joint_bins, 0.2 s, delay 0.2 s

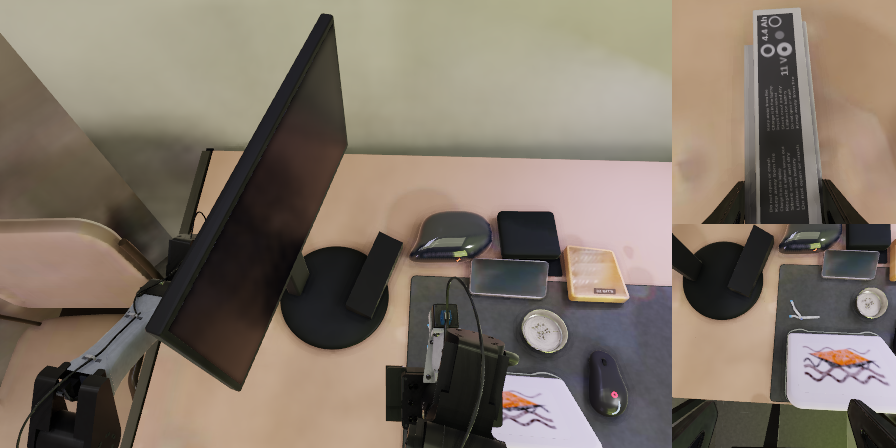R joints -12 77 99 -83 -7 -12, 281 -271 316, 48 1 -88, 2 -100 0, 92. L joints -8 128 93 -20 2 3, 552 149 50, 57 -12 -81, -19 -98 0, 52. Camera 142 -205 985, 49 11 -86, 7 -99 -9

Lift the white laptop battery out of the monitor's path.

128 128 128 128 128 128 255 137 118 110 136 129 129 30
